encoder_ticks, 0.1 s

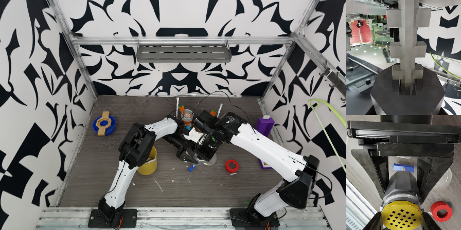R joints 47 89 90 -80 -2 -5, 204 -75 205, 12 17 -98, 80 -60 -1, 42. L joints -39 131 98 -83 86 -63, 210 -68 156, -63 -77 -7, 77 -63 0, 48. Camera -151 59 883, 64 -1 -77, -1 -100 1
2582,3058,3067,1143,2025,1985,42,1608,3534,3164,1105,3024,1336,48

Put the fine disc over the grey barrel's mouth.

2583,3048,3060,1141,2026,1988,38,1608,3534,3164,1105,3024,1336,5
